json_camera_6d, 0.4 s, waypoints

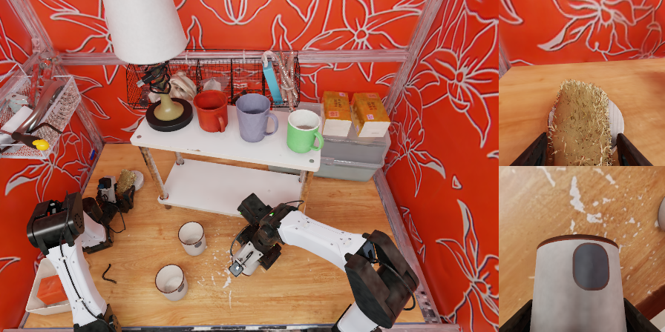R 10 258 844, -27 57 78, -72 -66 23, 73. L -463 80 1054, 16 -65 74, 99 12 -11, 65. Camera 882, -1 -64 -76
{"right": {"position": [0.010, 0.258, 0.844], "rotation": [-0.644, 0.497, -0.582, -0.717, -0.657, 0.232], "gripper": 0.073}, "left": {"position": [-0.463, 0.080, 1.054], "rotation": [0.018, -0.747, -0.665, 0.987, 0.121, -0.109], "gripper": 0.065}}

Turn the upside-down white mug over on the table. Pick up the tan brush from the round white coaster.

{"right": {"position": [-0.017, 0.253, 0.827], "rotation": [-0.558, 0.140, -0.818, -0.561, -0.790, 0.247], "gripper": 0.063}, "left": {"position": [-0.463, 0.080, 1.054], "rotation": [0.018, -0.747, -0.665, 0.987, 0.121, -0.110], "gripper": 0.066}}
